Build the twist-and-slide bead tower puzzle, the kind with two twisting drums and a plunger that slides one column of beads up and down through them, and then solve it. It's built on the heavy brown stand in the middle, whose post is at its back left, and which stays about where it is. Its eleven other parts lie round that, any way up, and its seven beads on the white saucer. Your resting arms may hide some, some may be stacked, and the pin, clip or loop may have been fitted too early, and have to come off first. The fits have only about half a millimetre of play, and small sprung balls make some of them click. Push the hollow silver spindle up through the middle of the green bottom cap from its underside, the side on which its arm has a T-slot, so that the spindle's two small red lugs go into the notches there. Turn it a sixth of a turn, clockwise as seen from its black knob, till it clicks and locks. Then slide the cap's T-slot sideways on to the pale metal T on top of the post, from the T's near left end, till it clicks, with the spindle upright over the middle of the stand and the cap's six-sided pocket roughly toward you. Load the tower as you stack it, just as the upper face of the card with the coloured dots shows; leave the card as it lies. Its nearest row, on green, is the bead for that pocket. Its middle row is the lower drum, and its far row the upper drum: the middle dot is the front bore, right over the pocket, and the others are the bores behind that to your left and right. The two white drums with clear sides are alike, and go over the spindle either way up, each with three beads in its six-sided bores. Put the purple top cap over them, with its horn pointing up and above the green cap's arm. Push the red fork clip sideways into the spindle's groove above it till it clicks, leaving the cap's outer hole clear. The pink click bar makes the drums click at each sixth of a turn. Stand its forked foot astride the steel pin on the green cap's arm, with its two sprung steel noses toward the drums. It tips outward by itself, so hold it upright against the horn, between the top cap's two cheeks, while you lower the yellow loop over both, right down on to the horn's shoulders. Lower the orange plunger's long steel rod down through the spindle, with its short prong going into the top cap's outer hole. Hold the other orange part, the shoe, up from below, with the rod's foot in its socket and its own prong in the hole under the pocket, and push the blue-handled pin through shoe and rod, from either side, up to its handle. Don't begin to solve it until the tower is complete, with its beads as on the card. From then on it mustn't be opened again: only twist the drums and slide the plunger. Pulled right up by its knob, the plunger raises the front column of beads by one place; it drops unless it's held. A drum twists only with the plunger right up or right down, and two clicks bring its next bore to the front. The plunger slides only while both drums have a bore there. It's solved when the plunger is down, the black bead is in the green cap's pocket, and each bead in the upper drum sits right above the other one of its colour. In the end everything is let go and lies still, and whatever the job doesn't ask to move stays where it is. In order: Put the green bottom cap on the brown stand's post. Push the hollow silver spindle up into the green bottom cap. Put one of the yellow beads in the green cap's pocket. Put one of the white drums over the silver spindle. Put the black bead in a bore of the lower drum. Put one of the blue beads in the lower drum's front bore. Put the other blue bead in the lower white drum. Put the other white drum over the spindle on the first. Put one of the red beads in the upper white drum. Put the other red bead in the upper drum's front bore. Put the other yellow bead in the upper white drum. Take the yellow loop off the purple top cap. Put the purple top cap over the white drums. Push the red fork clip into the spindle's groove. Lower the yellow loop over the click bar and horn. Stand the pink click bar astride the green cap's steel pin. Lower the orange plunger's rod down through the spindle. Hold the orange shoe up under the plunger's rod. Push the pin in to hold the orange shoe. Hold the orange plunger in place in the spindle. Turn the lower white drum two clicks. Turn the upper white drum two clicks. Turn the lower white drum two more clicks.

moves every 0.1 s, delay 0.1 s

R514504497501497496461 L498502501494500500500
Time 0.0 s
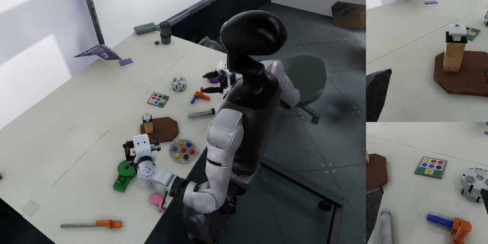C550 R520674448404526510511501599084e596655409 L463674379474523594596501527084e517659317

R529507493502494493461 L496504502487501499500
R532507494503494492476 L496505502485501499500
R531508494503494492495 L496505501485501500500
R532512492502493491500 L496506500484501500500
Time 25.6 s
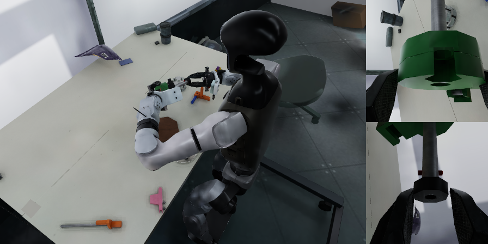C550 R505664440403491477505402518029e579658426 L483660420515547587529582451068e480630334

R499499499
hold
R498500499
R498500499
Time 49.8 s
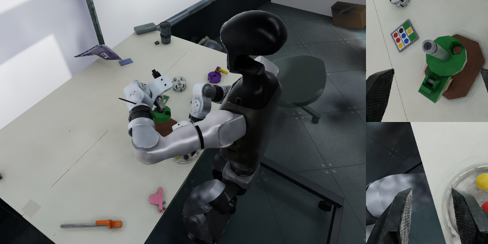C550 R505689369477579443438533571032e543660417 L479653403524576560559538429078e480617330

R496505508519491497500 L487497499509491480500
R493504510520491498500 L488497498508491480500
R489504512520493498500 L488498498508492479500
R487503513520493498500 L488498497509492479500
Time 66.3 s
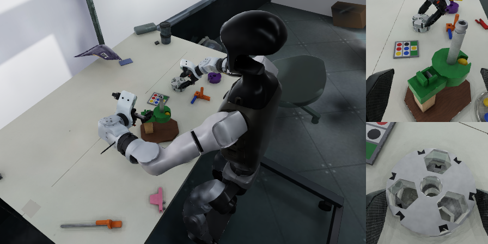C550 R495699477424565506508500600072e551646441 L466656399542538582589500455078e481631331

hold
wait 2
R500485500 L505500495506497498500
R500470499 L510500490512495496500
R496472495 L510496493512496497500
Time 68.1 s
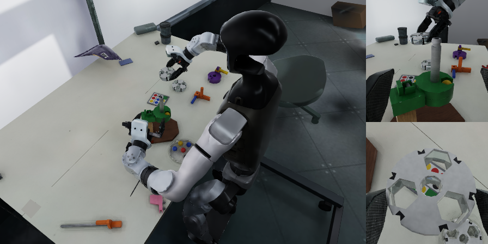C550 R483668456431571485477498597072e556631448 L475657390525491596597502475078e494644318

R493465472500486502490 L509499490513494496500
R495466470500485502490 L510500489514494496500
R495469472500486502490 L510500489512495497500
R496473470499485503490 L506500493507497499500
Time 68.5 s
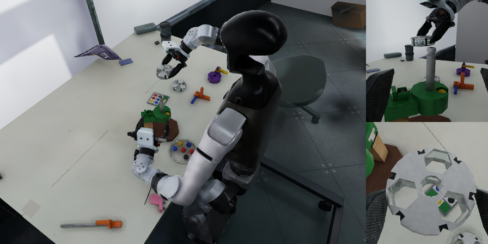C550 R482657446434570473460498592072e554626448 L478656386517474595598501483078e498649317

R496475467499484503490 L504500497
R496479470499486503490 L503501499
R496483467499485503490 L503502500
R497487464498484503490 L504502500
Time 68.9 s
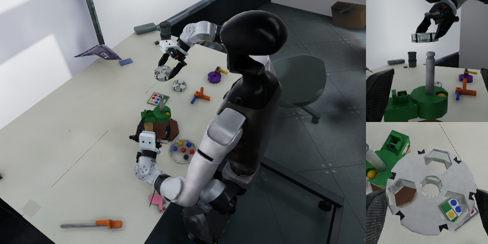C550 R481651435440570461445499583072e551623448 L479656385515470594599502485078e500651317

R496488468498486504490 L504502500
R496491469498487504490 L504502500
R496493469498487504490 L502502500
R496494468498487504490 L501502500
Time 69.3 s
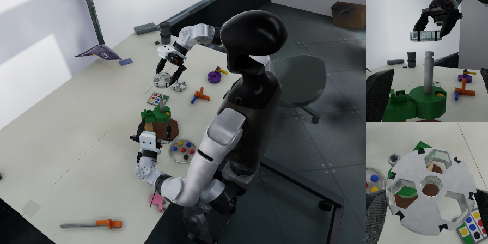C550 R481651425446569451434501575072e548623448 L479656385515470594599501484078e500651317

R495493477499490505490e490507496
R495496482499492505490e492508496
R494497488500495505490
R495498491500496504490
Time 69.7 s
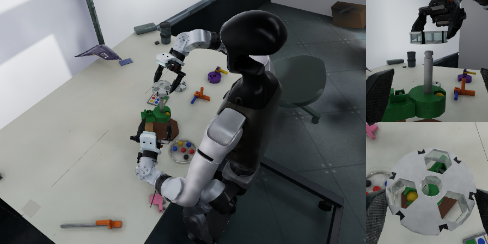C550 R481652415453567442424503565072e545626446 L480656385515470594599501484078e500651317

R495497491500496504490
R495498492499497504490
R495498493499497504490
R496498493499497503490
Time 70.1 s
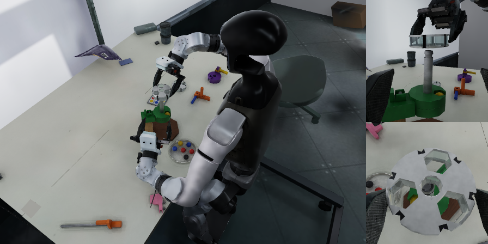C550 R481654412456566440421502561072e544627446 L480656385515470594599501484078e500651317

R495497493500497503490
R495496495500498503490
R495495497500499504490
R495494499500500504490
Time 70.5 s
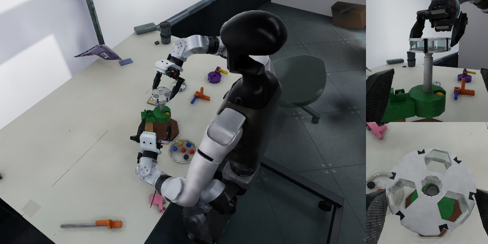C550 R481655410457566438419503559072e543628445 L480656385515470594599501484078e500651317

R496494499500500503490
R496494500
R496494500
R496494501
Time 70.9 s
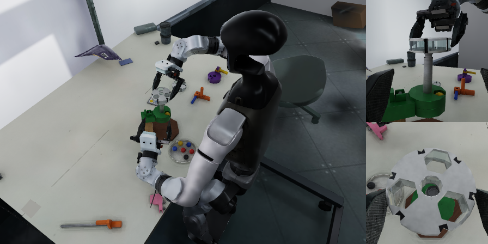C550 R480655409457566438419502558072e543629445 L480656385515470594599501484078e500651317

R497494500
R498496500
R499498500
hold
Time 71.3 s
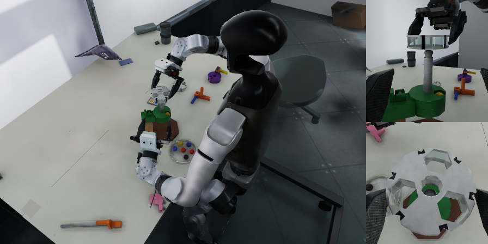C550 R480654410456565438419501558072e543628445 L480656385515470594599501484078e500651317

hold
R501500500500500501490
R503501500500500502490
R504501500
R503502501
hold
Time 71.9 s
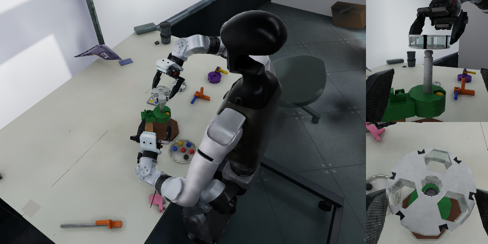C550 R480654410455564438419499558072e544629445 L480656385515470594599501484078e500651317

R501502501
R501503501
R501504501
R501504500
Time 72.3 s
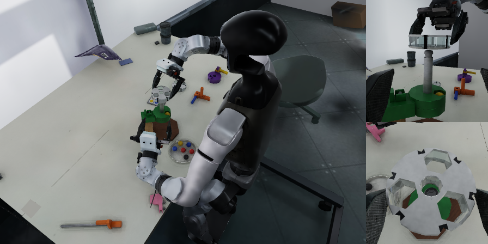C550 R480654410455564438419499558072e544629445 L480656385515470594599501484078e500651317

R500504500
R500504500
R500505500
R500506500
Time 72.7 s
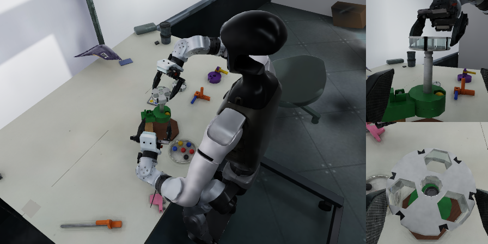C550 R480655410455564438419499558072e544630445 L480656385515470594599501484079e500651317

R500505500
R500507499
R499509499
R499509499
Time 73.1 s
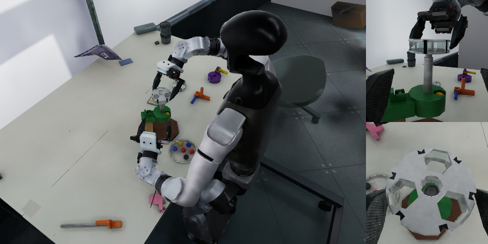C550 R480656410454564438419499558072e544630445 L480656385515470594599501484079e500651317

R500509499
R500509500
R499509500
R499509499
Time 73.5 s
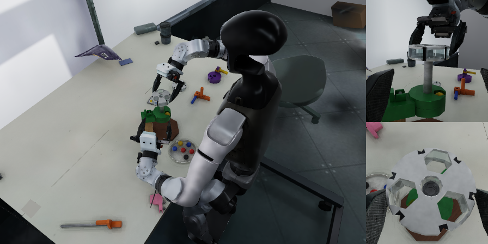C550 R480659410455564438419499558072e544632445 L480656385515470594599501484079e500651317

R500510499
R501510499
R500510500
R500510499
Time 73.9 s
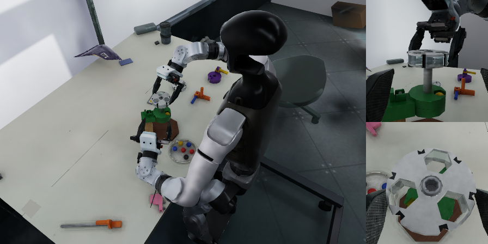C550 R480661410455564438419499558072e544633444 L480656385515470594599501484079e500651317

R500509499
R501509499
R500510499
R500509499
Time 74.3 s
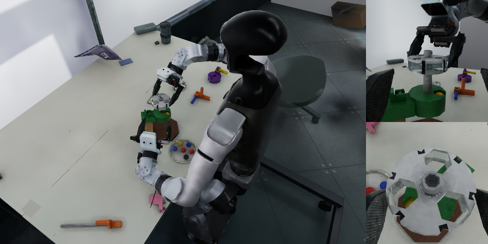C550 R480664410455564438419499558072e545634444 L480656385515470594599501484079e500651317

R500509499
R501510499
R501510499
R501509499
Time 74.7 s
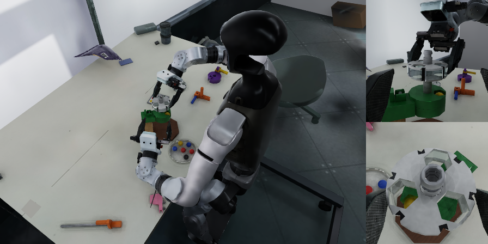C550 R480666410455564438419499558072e545635444 L480656385515470594599501484079e500651317

R500509499
R500509499
R500510499
R501510499
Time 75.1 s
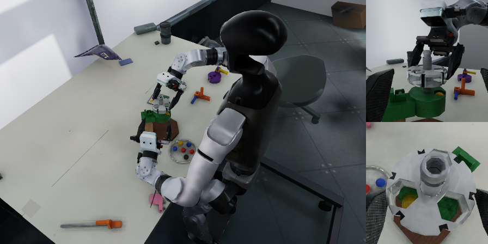C550 R479669410455564438419499558072e545637443 L480656385515470594599501484079e500651317

R501510499
R501510498
R501510499
R501509499
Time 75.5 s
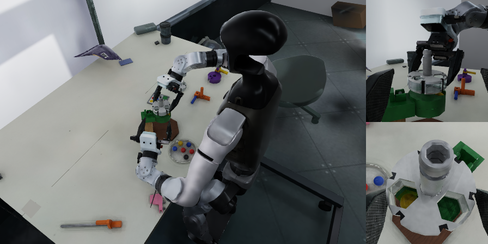C550 R479671410455564438419499558072e545638443 L480656385515470594599501484079e500651317

R501508498
R501508498
R501506499
R501503499
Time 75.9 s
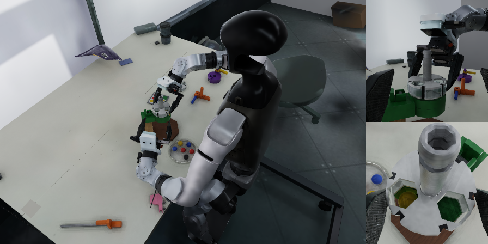C550 R479674410454564438419499559072e545639442 L480656385515470594599501484079e500651317

R501502498
R501502498
R501502498
R501502499
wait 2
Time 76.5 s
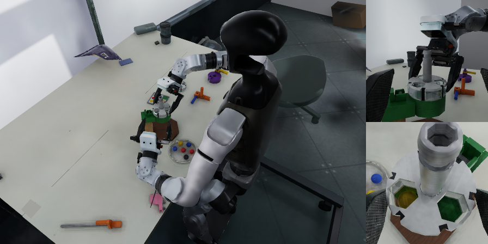C550 R479674410455564438419499558072e545639442 L480656385515470594599501484079e500651317

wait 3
R500501500499500500514 L490502497495498500500
R500501500499500500512 L479505494490496501500
R500500500500500500508 L473507493486494501500
L473507493485493501500
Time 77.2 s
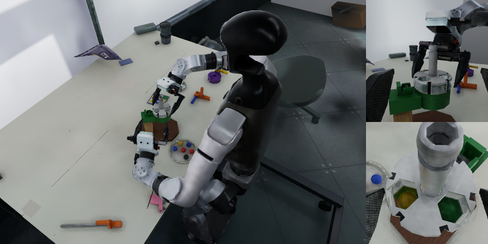C550 R479675410455564438419499558082e545639442 L476657384514477596599501486079e499648316

R502497503 L473507493485494501500
R505493507 L472507493485495502500
R506490509 L480506495490496501500
R506488508 L489504496494497500500
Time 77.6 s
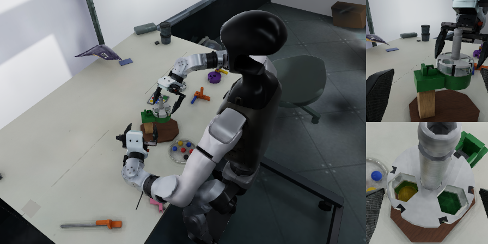C550 R480674411455565439419498558082e546639443 L467659382507494600600501493079e496643315

R506487508 L497502498
R507486509 L498500499
R511478513501498500460
R514470516504496499460
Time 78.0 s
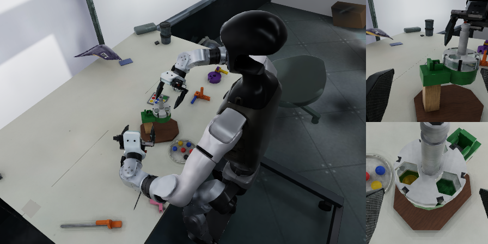C550 R483670415455565439419498558075e549636445 L465660381506497600600500494079e495642315

R517468508509491498464
R520470498513488496483
R523483485515486495494
R525495479516487494500
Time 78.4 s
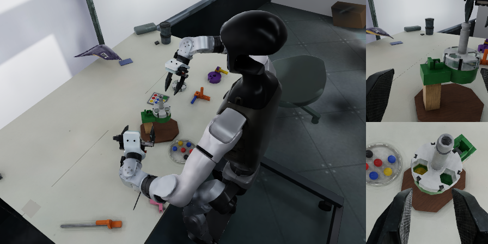C550 R489659417463573443413493548032e550628447 L465660381505497600600500495079e495642314

R523508473515487495500
R520514471515488496500
R515514476512491497500
R512517477511492498500
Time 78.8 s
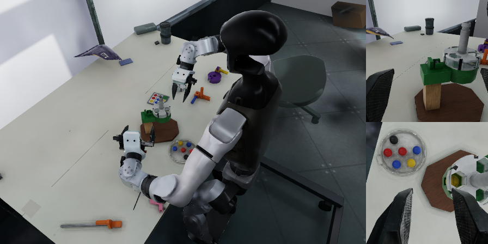C550 R496660408476583450406492532032e547624447 L465660381505498600600500495079e495642314

R511521476510493498500
R511524472511491498500
R510526474511492497500
R508527475511492498500
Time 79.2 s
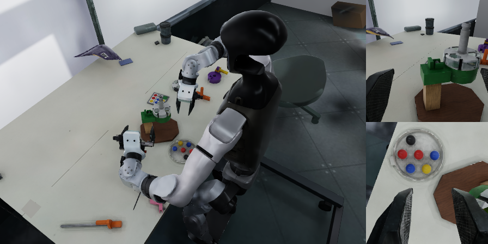C550 R501667395485590458402492517032e538626443 L465660381505497600600501495079e495642314

R506528477511492498500
R503519487508496499500
R501521489508496499500
R499525486508494499500
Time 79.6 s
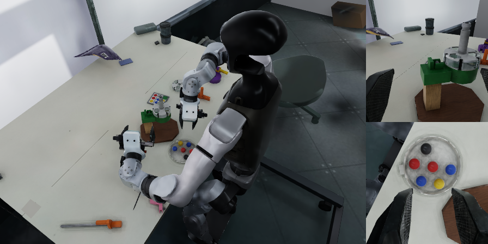C550 R504675386492594466400494506032e529629435 L465660381505497600600501495079e495642314

R500527482509492498500
R498522489508495499500
R497519493507495499500
R495517496506496499500
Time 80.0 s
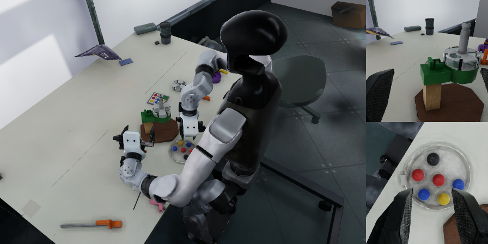C550 R505683380498596473400497496032e523631428 L465660381505497600600501495079e495642314

R495515496505495499500
R496512496504496499500
R496510497503497500500
R496509497503497500500
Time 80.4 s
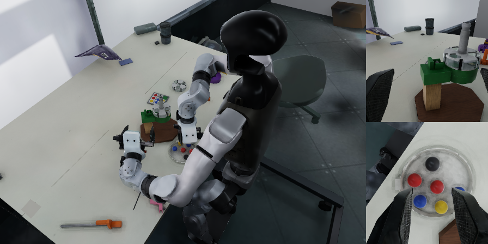C550 R504688378500598478401498490032e521632423 L465660381505497600600501495079e495642314

R497508498503497500500
R497508498503497500500
R498507497502497500500
R497505499
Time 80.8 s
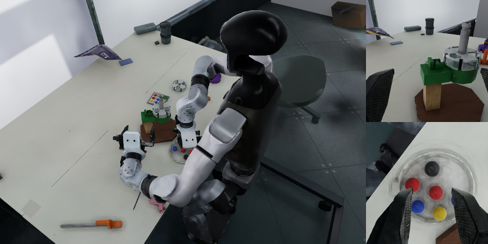C550 R504691376502598481401499486032e520632421 L465660381505497600600501495079e495642314

R498503500
R498501500
hold
hold
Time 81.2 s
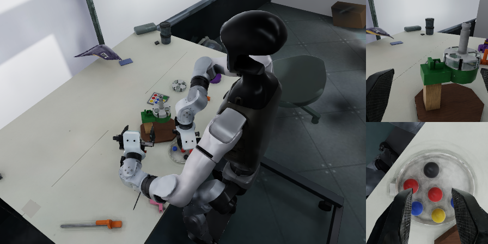C550 R503691376502598482401499485032e519633420 L465660381505497600600501495079e495642314

hold
hold
hold
R500510499
R500518498
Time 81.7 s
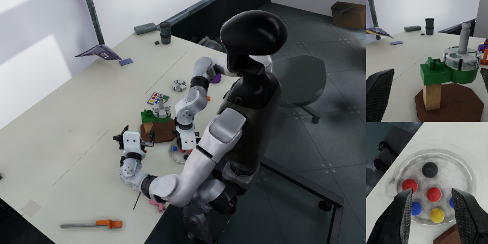C550 R503691376502598482401499485032e519633420 L465660381505497600600501495079e495642314

R500521498
R499518497
R499515498
R500513498
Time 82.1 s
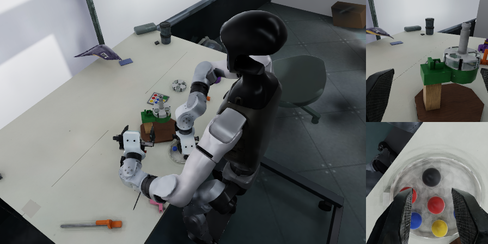C550 R503697376502598482401500485032e520636418 L465660381505497600600501495079e495642314

R501511498
R501508498
R501508498
R501508498
